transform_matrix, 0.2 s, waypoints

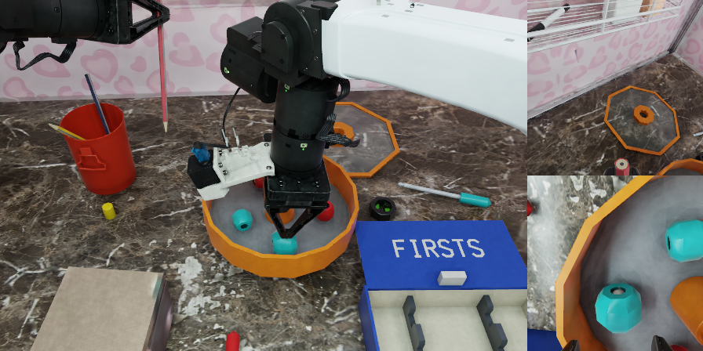R 303 -30 123, -6 9 -99, 100 0 -6, 43. L 499 121 290, 63 -70 -35, -66 -71 25, 6. Camera -56 19 543, 71 -4 -70, -6 -100 0
right matrix: 0.007 0.998 -0.060 0.303 0.996 -0.002 0.089 -0.030 0.089 -0.061 -0.994 0.123; gripper: 0.043
left matrix: 0.419 -0.658 0.626 0.499 -0.075 -0.712 -0.698 0.121 0.905 0.245 -0.348 0.290; gripper: 0.006

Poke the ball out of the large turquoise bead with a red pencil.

right matrix: -0.001 0.999 -0.044 0.306 0.997 0.004 0.072 -0.030 0.073 -0.044 -0.996 0.122; gripper: 0.045
left matrix: 0.451 -0.824 0.343 0.473 -0.139 -0.444 -0.885 0.068 0.882 0.351 -0.315 0.279; gripper: 0.000
